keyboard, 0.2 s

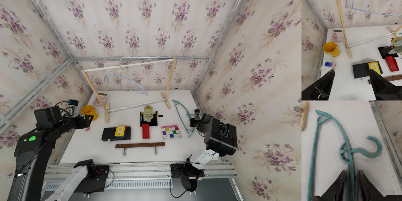R 377 778 429, -1 69 73, 100 3 -1, 31. L -379 500 294, 5 65 76, 100 0 -7, 79. Camera 791, 1 77 64, 100 -1 0

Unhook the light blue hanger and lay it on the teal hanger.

R> d1 r12 s4
